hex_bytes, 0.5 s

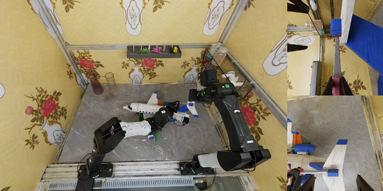R 303 537 428, 6 86 51, 99 1 -15, 65. L 211 598 434, 67 1 75, -2 100 1, 13. Camera 849, 0 77 64, 100 0 0

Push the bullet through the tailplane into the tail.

8008008008008008004D97FE80A80080180A7FFFFF
